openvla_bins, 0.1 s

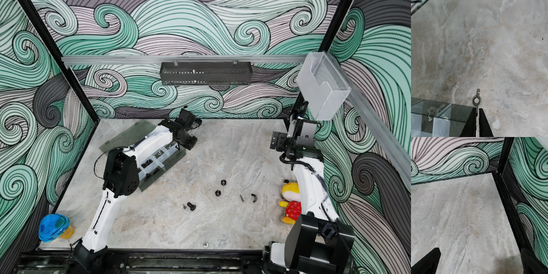R 325 12 799, 16 -17 97, 98 16 -14, 92. L -78 27 999, 18 24 95, 80 53 -29, 3. Camera 866, -1 -64 -76

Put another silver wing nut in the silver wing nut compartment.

128 128 128 128 128 128 255 116 126 129 126 123 129 0
